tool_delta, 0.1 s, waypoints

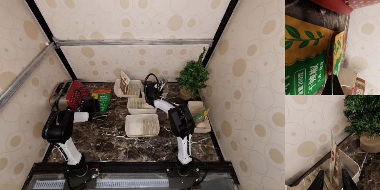R 140 696 658, 52 25 81, 75 32 -58, 31. L -370 820 597, -9 52 85, -5 -86 51, 3. Camera 889, 0 78 63, 100 0 0

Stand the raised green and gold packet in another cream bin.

R502500458498499497501 L501540482497499500497
